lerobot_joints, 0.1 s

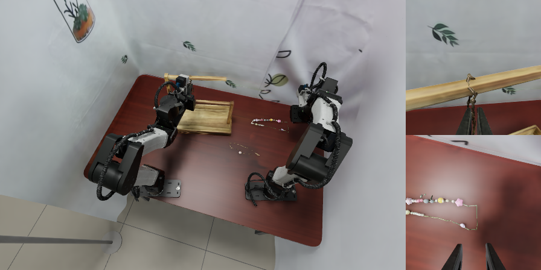R joints -26 81 58 -47 -10 -25, 287 -339 104, 36 1 -93, 0 -100 -1, 26. L joints -20 72 22 47 -1 0, 361 102 203, 95 -32 -5, -32 -95 -1, 7. Camera -198 25 862, 46 2 -89, 3 -100 -1
{"right_j1.pos": -26.5, "right_j2.pos": 81.4, "right_j3.pos": 57.6, "right_j4.pos": -47.5, "right_j5.pos": -9.7, "right_j6.pos": -24.7, "right_grip.pos": 27, "left_j1.pos": -19.9, "left_j2.pos": 72.1, "left_j3.pos": 21.7, "left_j4.pos": 47.4, "left_j5.pos": -1.1, "left_j6.pos": 0.2, "left_grip.pos": 7}

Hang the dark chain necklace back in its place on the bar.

{"right_j1.pos": -26.5, "right_j2.pos": 81.4, "right_j3.pos": 57.6, "right_j4.pos": -47.5, "right_j5.pos": -9.7, "right_j6.pos": -24.7, "right_grip.pos": 28, "left_j1.pos": -19.9, "left_j2.pos": 71.9, "left_j3.pos": 20.1, "left_j4.pos": 48.9, "left_j5.pos": -1.6, "left_j6.pos": -0.1, "left_grip.pos": 7}
